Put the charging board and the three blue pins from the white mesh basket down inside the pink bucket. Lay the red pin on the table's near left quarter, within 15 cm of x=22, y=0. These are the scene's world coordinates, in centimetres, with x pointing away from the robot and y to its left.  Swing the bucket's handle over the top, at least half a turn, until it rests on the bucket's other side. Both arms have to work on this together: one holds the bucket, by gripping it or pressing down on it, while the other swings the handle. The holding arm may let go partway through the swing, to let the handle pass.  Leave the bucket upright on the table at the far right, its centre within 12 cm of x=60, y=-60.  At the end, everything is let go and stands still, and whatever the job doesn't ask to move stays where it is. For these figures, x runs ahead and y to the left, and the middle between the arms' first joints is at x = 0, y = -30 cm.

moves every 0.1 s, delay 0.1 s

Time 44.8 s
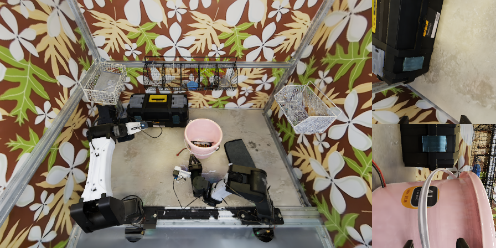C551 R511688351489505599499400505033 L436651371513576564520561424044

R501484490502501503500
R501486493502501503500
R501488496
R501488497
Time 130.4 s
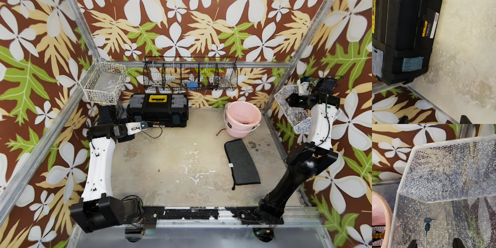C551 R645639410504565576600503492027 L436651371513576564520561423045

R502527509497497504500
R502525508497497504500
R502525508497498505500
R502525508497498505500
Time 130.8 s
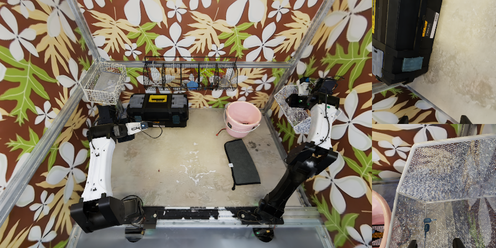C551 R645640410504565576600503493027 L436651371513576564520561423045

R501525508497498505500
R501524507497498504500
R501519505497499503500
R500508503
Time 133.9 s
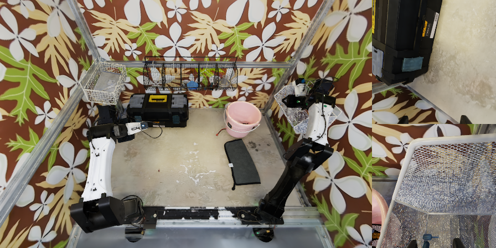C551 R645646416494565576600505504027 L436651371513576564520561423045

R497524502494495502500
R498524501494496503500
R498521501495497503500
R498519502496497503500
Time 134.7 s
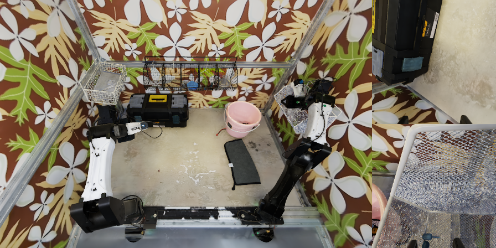C551 R645649417491567574600505508027 L436651371513576564520561423045

R498512501498499502500
R498507500
R499504500
hold
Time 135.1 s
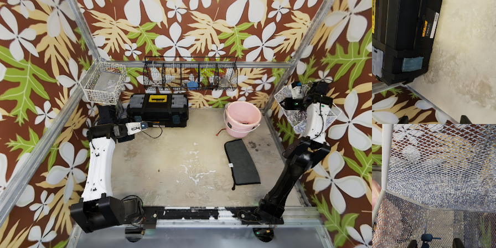C551 R645653417489569572599507509027 L436651371513576564520561423045

R499497501
R499497500
R499497500
R499497500
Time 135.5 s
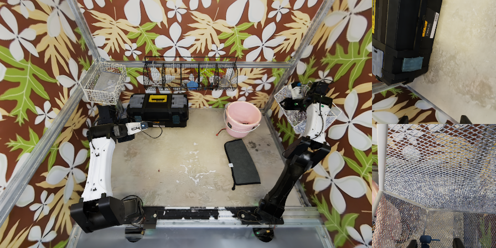C551 R645653417489568572599507509027 L436651371513576564520561423045

R499496498
R499496498
R499497498
R499498498
R500500498
R500502498499500500494
R500503498499500500494
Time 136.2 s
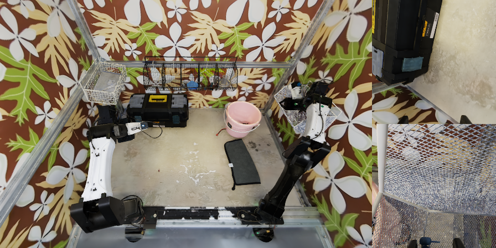C551 R645653417489568572599507509026 L436651371513576564520561423045

R500503498499500500490
R499503498499500500493
R499503498499500500481
R500502498499500500485
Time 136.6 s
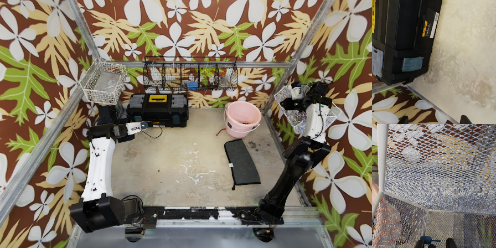C551 R645653417489568572599507509011 L436651371513576564520561423045

R500502499499500500495
R500502499499500500495
R500502499499500500495
R500502499
R500502499
R500502499
R500502499
R500502499
R500502499
R500502499
R500502499
R500502499
hold
hold
R500502499
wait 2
R500498500501500500495
R500495500
R500488500503500501495
R499480499505501501495
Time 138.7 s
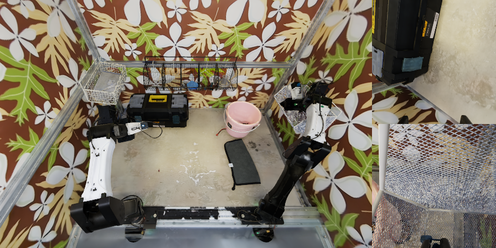C551 R645653417488569572599507509006 L436651371513576564520561423045

R499468500509502501495
R499456501512504500495
R494446500515506500495
R490440500516507499495
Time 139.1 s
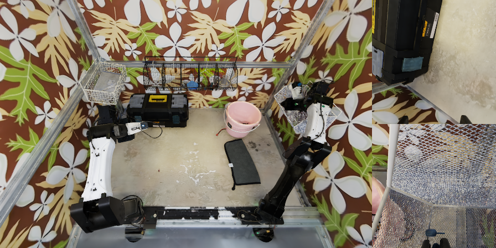C551 R644651415488568572599509507006 L436651371513576564520561423045

R481448503515506498495
R475459508512505497495
R466476513508503497495
R464484515505503497495
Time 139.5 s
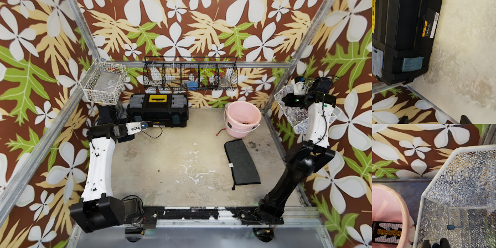C551 R637640413492564576600508503006 L436651371513576564520561423045

R464488514504504496495
R465486512504505496495
R465485511505505496495
R466483511505505496495
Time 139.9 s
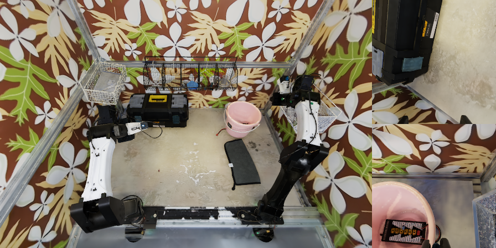C551 R622643416493568573600506504006 L436651371513576564520561423045

R466484511505505496495
R465485512504505497495
R467487511504505498495
R469489512503505498495
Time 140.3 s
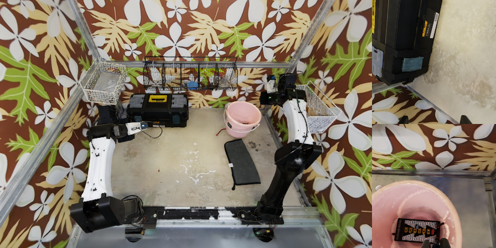C551 R608643417496571570600503503006 L436651371513576564520561423045

R474499513502505498495
R478507515500505499495
R484520516498505499495
R489527517497505500495
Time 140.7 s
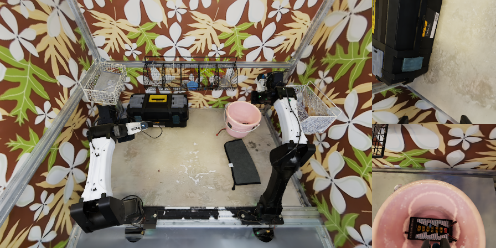C551 R598644418498574568600500503006 L436651371513576564520561423045

R494533516496504500495
R497538516496504501495
R499544516495503501495
R499547518495503501495
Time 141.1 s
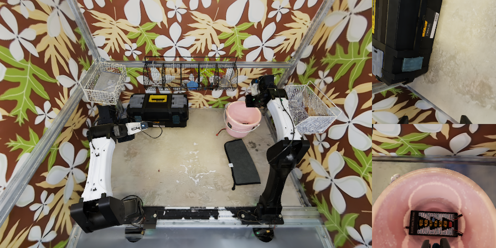C551 R595654418500580560600500501006 L436651371513576564520561423045

R498545520496502501495
R498543521497502501495
R498543520497502501495
R498543519497502500495
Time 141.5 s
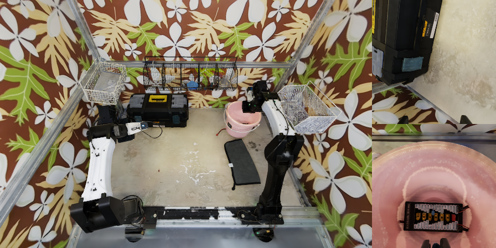C551 R595669419500586550600500500006 L436651371513576564520561423045

R497541518498501500495
R497540518499501501495
R498536517500501501495
R498534517501501501495
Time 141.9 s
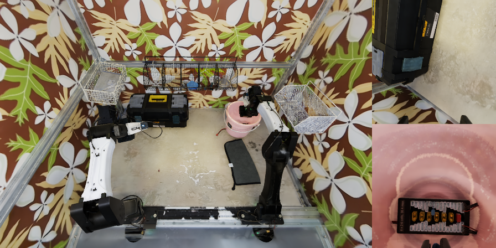C551 R595682420500590543600500500006 L436651371513576564520561423045

R498531516502501501495
R498529514502501501495
R498527514503502501495
R498525514504502501495
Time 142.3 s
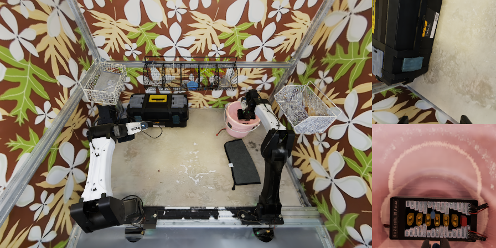C551 R595690419500592538600500500006 L436651371513576564520561423045

R498520515504501501495
R498517515505501501495
R498515515505501501495
R498515514504501501495
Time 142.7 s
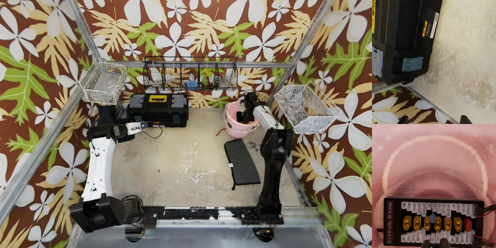C551 R595695419500593537600500500006 L436651371513576564520561423045

R498514514504501501495
R498513514504501501495
R498513513504501501495
R498515512504501501495
